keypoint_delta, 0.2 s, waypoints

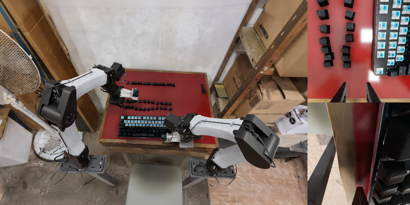R 185 824 287, 20 97 11, 3 -12 99, 0. L -153 762 469, 22 98 -3, -3 -2 -100, 30. Camera 843, 2 85 53, 100 -2 0

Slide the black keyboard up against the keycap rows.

R500499501 L516509452489501492487503500
